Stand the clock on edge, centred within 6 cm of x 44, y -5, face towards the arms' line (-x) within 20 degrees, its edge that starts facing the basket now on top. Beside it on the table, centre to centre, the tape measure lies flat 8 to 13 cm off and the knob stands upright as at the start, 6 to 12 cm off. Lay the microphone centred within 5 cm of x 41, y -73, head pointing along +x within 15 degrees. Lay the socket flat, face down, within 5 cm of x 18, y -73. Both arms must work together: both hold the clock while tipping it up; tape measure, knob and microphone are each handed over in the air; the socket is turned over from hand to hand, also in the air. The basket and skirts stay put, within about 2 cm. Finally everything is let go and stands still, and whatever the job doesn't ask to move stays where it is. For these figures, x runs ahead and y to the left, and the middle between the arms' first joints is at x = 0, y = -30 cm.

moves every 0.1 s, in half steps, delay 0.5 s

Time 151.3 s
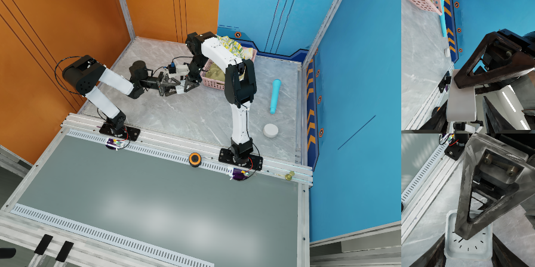C557 R479678431451586486470498595057 L478678426597501477501400497028

R501502494 L502502504
R500500496 L502502504
R500500496 L502502504
R502500496 L502502504
R502500496 L501502506
R500500496 L501502506
R501500494 L502502504
R501500494
R501500494 L502500504
R501500494 L500500504
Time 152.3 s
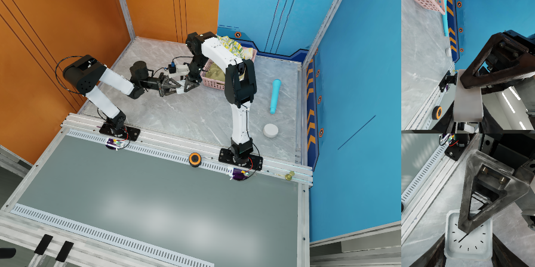C557 R479679431451586486470498595057 L478678426597501477501400497027

R501500494 L500500504
R501500494 L502500504
R500500496 L502500504
R502496498508500501490 L502498504504498502490
R502494500518502500490 L501496506510498505490
R502490504534504503490 L502492504524500506490
R503482510546506504490 L502488504535502507490
R501480516556508505490 L501488506545502508490
R498478522562508506490 L499490512549500509490
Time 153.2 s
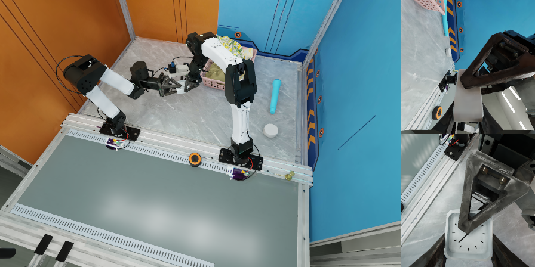C557 R479679431451586486470498595057 L478678426597502477501400497027

R498478526564508508490 L497492512551500511490
R497476528566508508490 L497492512553500511490
R497472528566508508490 L495492512553500511490
R495470530565510510490 L495492512553502511490
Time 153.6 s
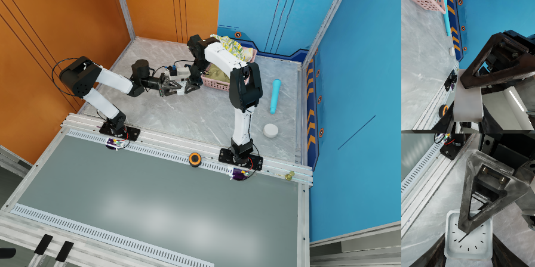C557 R480679430448585500473483595057 L478678425596509475505402483027

R495468530565510510490 L493492511551502511490
R495464528567510510490 L493492509551502511490
R497462528567512510490 L493492507551504511490
R498458526567512510490 L493490507551504511490
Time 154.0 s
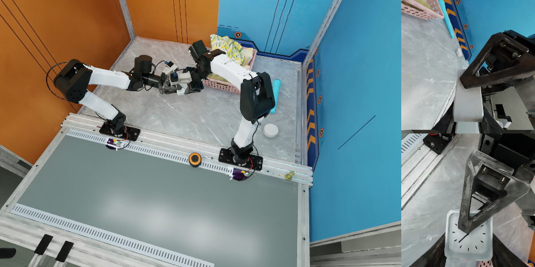C557 R480678430444579524478457588057 L478678425595520475508410458027

R500456526567514512490 L493490507551504511490
R498452526567512512490 L491488507553504509490
R500450524569514512490 L491488507553504509490
R502448522569514512490 L491486509553504509490
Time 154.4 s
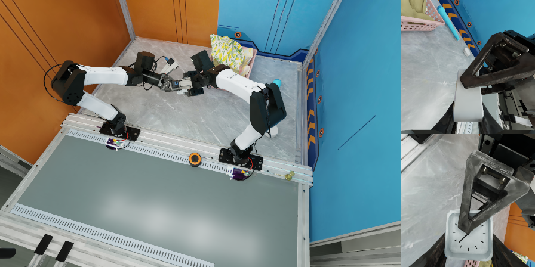C557 R480677430441567546483435574057 L478679426593531479511425435027

R504452522567514512490 L493486507553504509490
R504454520567516512490 L493484507555504509490
R506452519567516512490 L493484507555504509490
R508452517567518512490 L493482509555504509490
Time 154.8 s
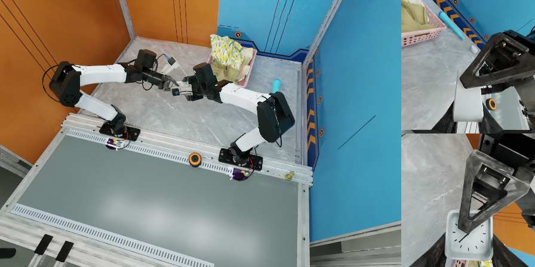C557 R480676430440550563489417555057 L478679427590541485512444418027

R508456517563516512490 L493482511553504509490
R511462515559516510490 L493482511550504507490
R509466511548512506490 L495482510542504506490
R505470507538510504490 L495482508534504503490
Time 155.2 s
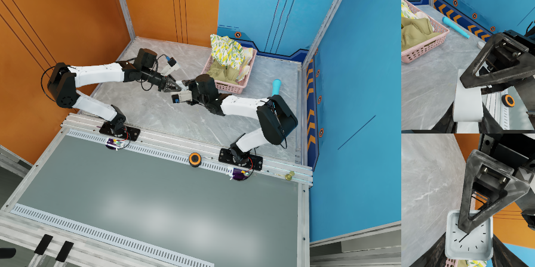C557 R479676430440529575495406532057 L477679427587548494511468406027

R506472505528508501490 L496480504524504502490
R506476505520508500490 L496484502516502501490
R506480505516508499490 L496486502510502501490
R504484502512506499490 L496494500508504501490
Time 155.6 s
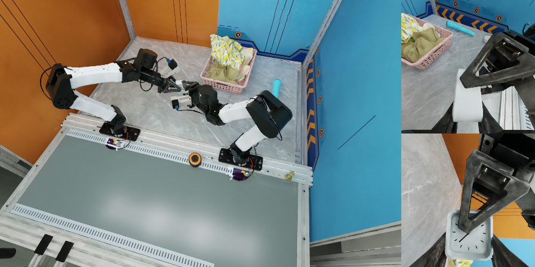C557 R479675430441508580500401510057 L477679429585553504510491401027

R504484502510506501490 L498500498506506501490
R504486502510506501490 L498500498506506501490
R504486502508506501490 L498500496506506501490
R502492502506504499490 L498500496504506500490
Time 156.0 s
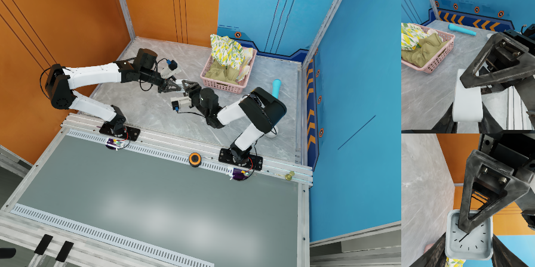C557 R479674430442502581500400502057 L477678429585553507509499400027

R500498500504500496490 L498500496504506500490
L498500496504506500490
L498500496504506500490
L498500496504506500490
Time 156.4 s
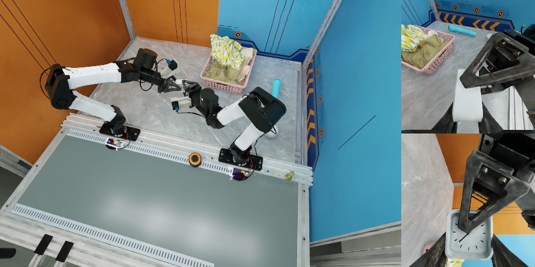C557 R479674430442501582500400501057 L477677429585552507508500400027

L498500496504506500490
L498500496504506500490
L498502496
L498502496
L499504494
L499504494
L499504494
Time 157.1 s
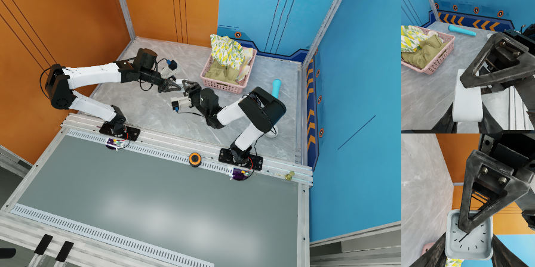C557 R480674431442501582500400501057 L477677429585552507508500400027

L497506494
L497506494
L497506494
L497506494
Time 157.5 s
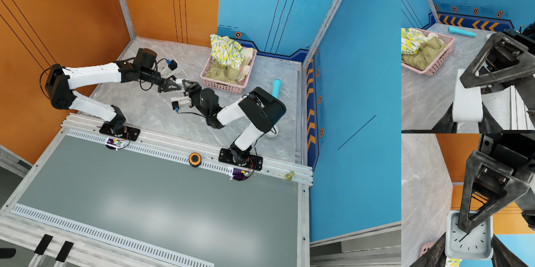C557 R480673431443500582499400499057 L477677429585552507507502400027

R500504500498500500533 L497506494
R500504500498500500533 L497506494
R500502500498500500529 L498504496
R500482502501502508500
R498468504505502514500 L504494504496496498490
R500464504504502516500 L504494504496494498490
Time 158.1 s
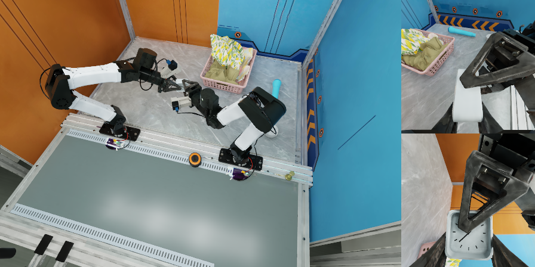C557 R480673430442500582498400499060 L477677429585552507506503400027

R500464504504502518500 L504492504496494498490
R509472489501502516500 L490496501496496500490
R519482474495502514500 L474498500494498501490
R529484467488508517500 L460502522492500503490
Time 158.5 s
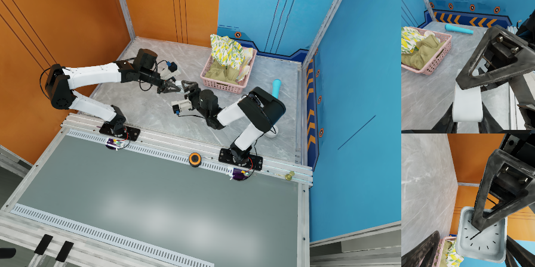C557 R480678430442507581490400502089 L476678428584554504503503400027

R539484469482516520500 L451504550493500505490
R535482491477524526500 L455516568491502507490
R529476509473530530500 L466522565489510509490
R524474520475530530500 L475520556489512507490
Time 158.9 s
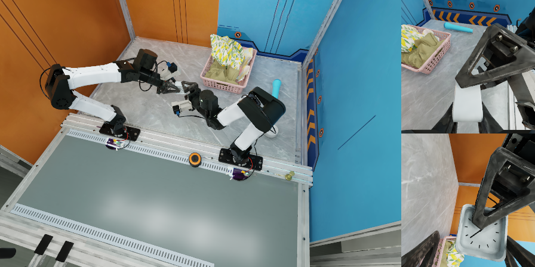C557 R480680428441508580489401502089 L475680427583556503502501400027

R520470524475532532500 L475520556490514503490
R520460524477534536500 L473518556490514501490
R518458520479532536500 L475518556490512499490
R523462516479534536500 L475520556490512499490
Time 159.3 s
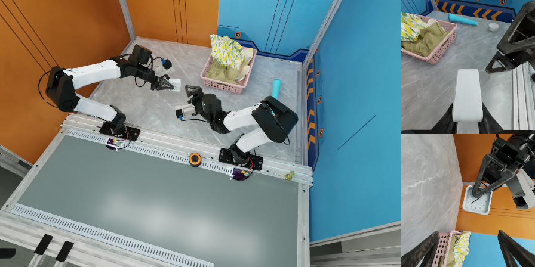C557 R485682423445516582490401512089 L466683438580560503505497400027

R523468514479536534500 L473520556488514497490
R523468514479536534500 L473520556488512495490
R523472514479536534500 L471522556489512493490
R523478512479538532500 L469524553489512491490
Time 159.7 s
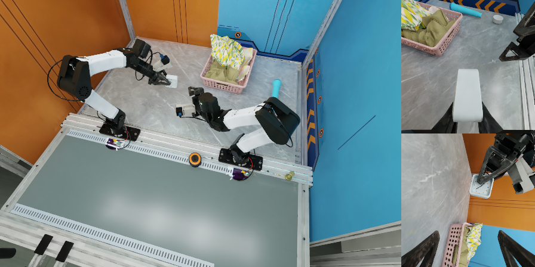C557 R488686425455527585494404527089 L461688450578563497502493400027

R523480510481536532500 L471522552487510491490
R521480508481538532500 L469524553487508489490
R522480506481538530500 L469526551487508487490
R520478506483538531500 L471526550487508485490
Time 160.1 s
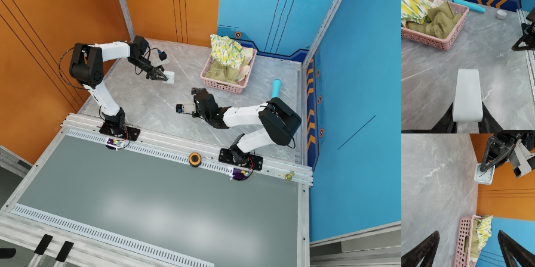C557 R492689426466538586501409541089 L456692461578563492497491400027

R520482502483540531500 L469526551487506485490
R520488500483540529500 L469526549488506483490
R518488498483540527500 L469524547488504483490
R518486496483542527500 L469528547488504483490
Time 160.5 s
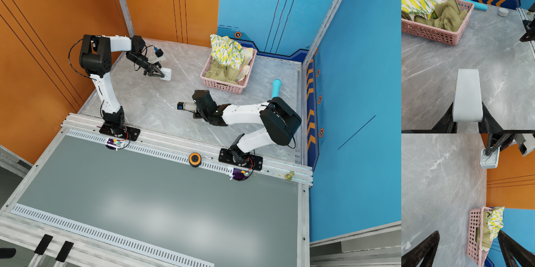C557 R496693425475548584510415552089 L451697473579560488492490401027

R519486494483542527500 L468530545486502483490
R517486494485542527500 L470530541485502485490
R517492486481544526500 L475532528483500486490
R514498477475546528500 L482534516481498486490
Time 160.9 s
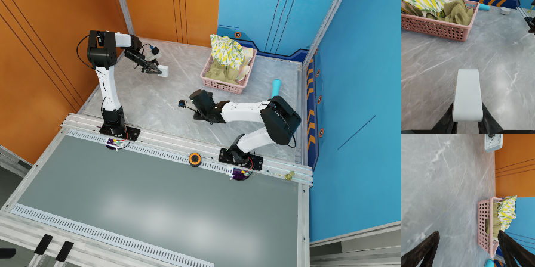C557 R500697423484558580520423560089 L445702486582555486488494401027

R515498469473550528500 L492536495477498490490
R513502463471552527500 L498540482475496492490
R512502457472552525500 L502534480478496494490
R512502453470554523500 L501528486482494494490
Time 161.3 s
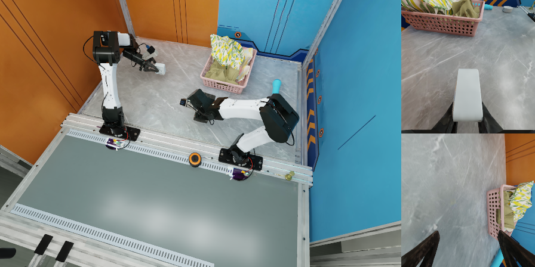C557 R503700420493568573532432566089 L440708496585551486485498401027

R511500449472556523500 L501524488482494494490
R509498445472556521500 L501522486480494494490
R506496440472558519500 L501520486480494496490
R504494438470558517500 L501518486480494496490
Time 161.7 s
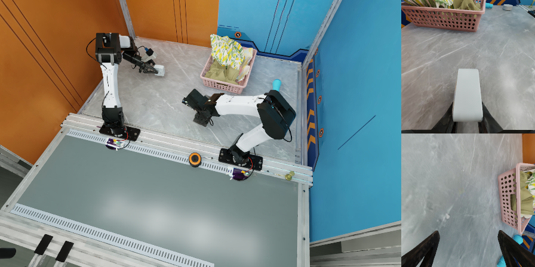C557 R506704414503579561548445569089 L438713498586549485484498401027

R500490436470560515500 L499520486480494498540
R500488434470560515500 L497522486480496500540
R497486429471560513500 L497522486480496500540
R495486427471560511500 L497524486480496500510
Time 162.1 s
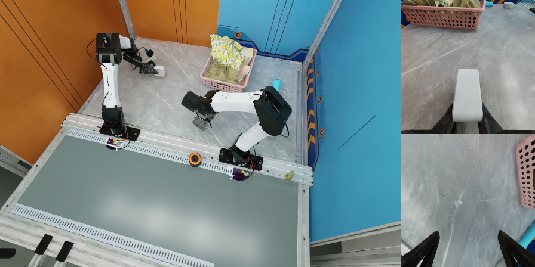C557 R509706406510588545564459565089 L439714498586549486484500401027

R493484423471560507500 L499498488480494498505
R491482423471560505500 L499470488480494496500
R487480422471560505500 L499440492484494497500
R485478424472560503500 L501414494486494497500
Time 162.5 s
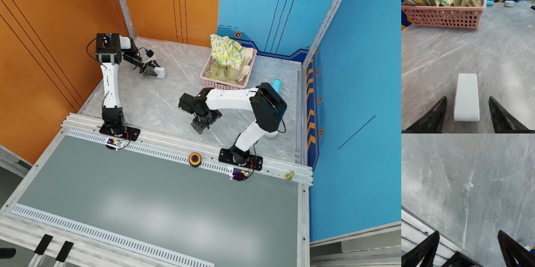C557 R509707396514595527579472555089 L439715499586549486484502401070

R489478445480548502500 L501422492486494497500
R487478445480550502500 L497428490488494499500
R484476438478552502500 L495442487488496501500
R474474429472554501500 L495460486484496501500
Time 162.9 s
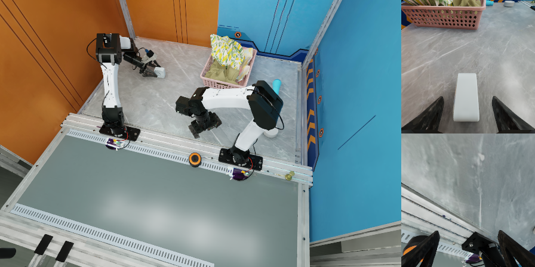C557 R508707384516598508590482540089 L439714499586549486483501401074

R467474427470556503500 L495470486484496501500
R461474428469556505500 L496480484484494501500
R458474434469554505500 L496482484484494501500
R462476450478546504500 L495484486484494501500
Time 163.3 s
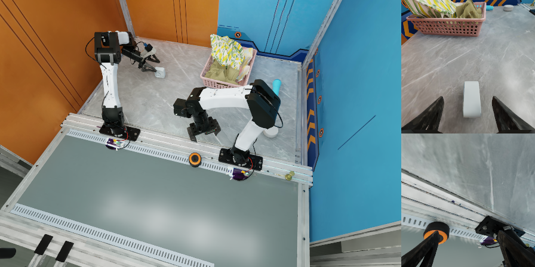C557 R506706375515599492596487524089 L439705501586549487483504401074

R466486461482540504500 L495484486484494501500
R469496467484534502500 L495484486484494501500
R473504471486530501500 L495484486484494501500
R482506478490524499500 L495484486484494501500
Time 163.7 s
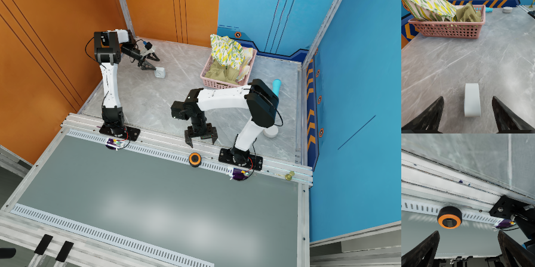C557 R502705364509596474600492506089 L439704501586549487483504402074

R485506489496520500500 L497488488486494503500
R484504499500516502500 L499496492490496503500
R482504504504514504500 L498506496494498503500
R481504506503512506500 L498514498495500506500
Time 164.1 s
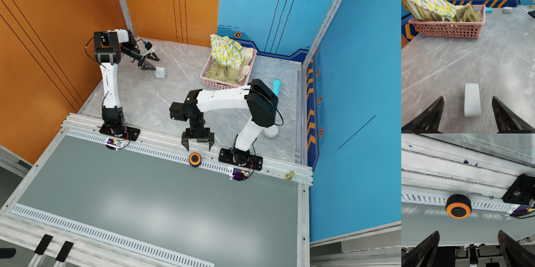C557 R497704359502594465600495494089 L439703501586549487483503401074

R481504508505512507500 L498518498495500506500
R483502506506510505500 L498520500495500506500
R487498507504510502500 L498520500495500506500
R493496505504510500500 L498520500497500506500
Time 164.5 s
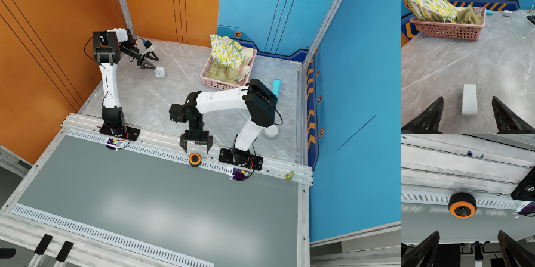C557 R495706358499593463599497490089 L438701500586549487485500401074

R498496504502510498500 L498520500497500506500
R498496502502510498500 L498520500497502506500
R500496502502510498500 L498520500497502506500
R500496502502510498500 L498518500
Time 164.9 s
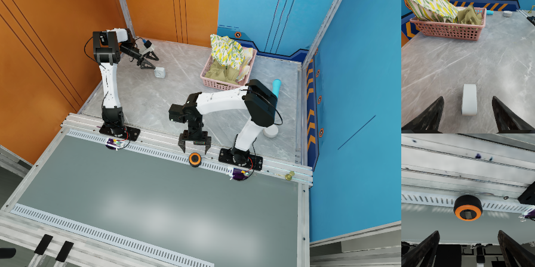C557 R493707359496593465599501490089 L438701500586549487486499401074

R500494502502510498500 L498518500
R498494504502510498500 L498518500
R498494504502510498500 L498518500
R498494502502510498500 L498518500
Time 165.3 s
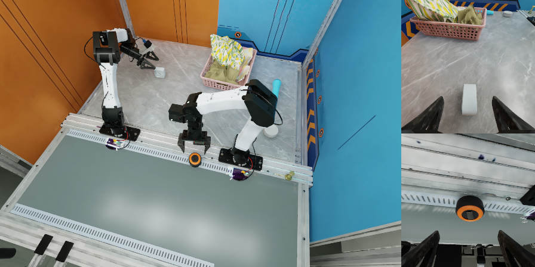C557 R493707359495593465599501490089 L438701500586549487486499401074

R498494502502510498500 L500518500
R498494504502510498500 L500516500
R500494502502510496500 L502514498
R500494502502510496500 L502514498
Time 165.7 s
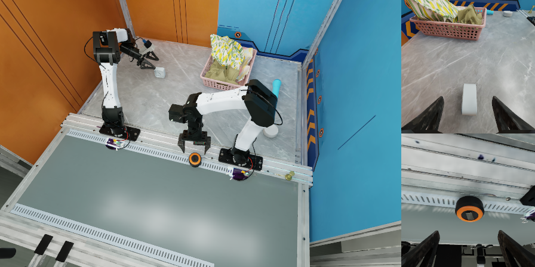C557 R493708359495593465599501490089 L438702500586550487486499401074

R500494502502510496500 L502514498
R500494502502510496500 L502512498
R500494502502510496500 L502512498
R500494502502510498500 L502512498
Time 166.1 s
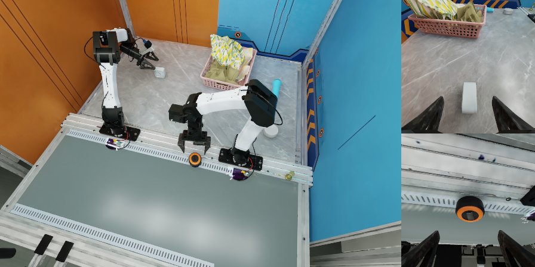C557 R493708359495593465599501490089 L438702500585551487485499401074

R500494502502506498500 L502512498
R498492502 L502512498
R498492502 L502512498
R498492502 L502512498
R498492502 L502510500
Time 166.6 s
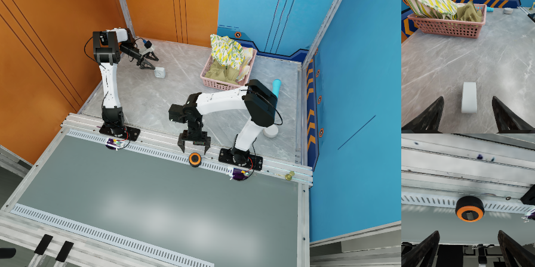C557 R493708359495594465599500487089 L438702500585551487485499401074

R498492502 L502506500
R498492504
R498494504
R498496502
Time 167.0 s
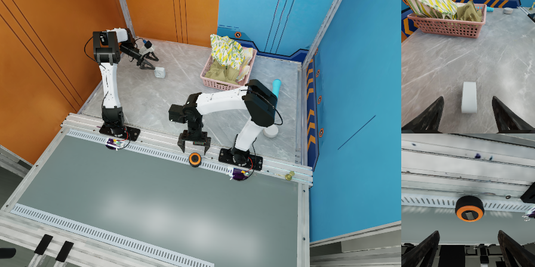C557 R493708358495594465599500485089 L437703500585551487485498401074

R498496502
R498496502
R498496502
R498496502
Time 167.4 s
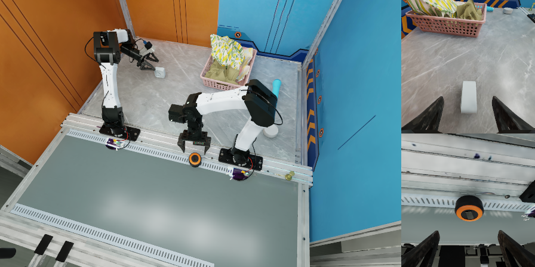C557 R493707359496594465599499485089 L437704500585551486485498401074

R498496502
R498496502
R498496502
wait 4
R495512506500500504500
R491522511501498508500
R493540511501496506500
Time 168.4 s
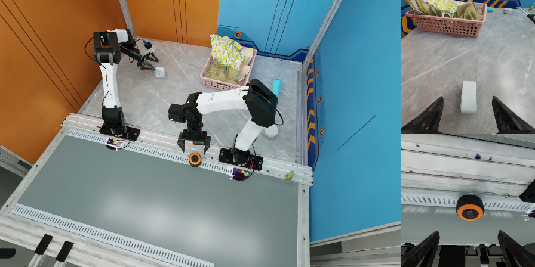C557 R493707359495594466599500485089 L437704500585551486485498401074

R501558508502494504500
R505550507
R504552504
R499548506
R502544504
R504544502
R504540502
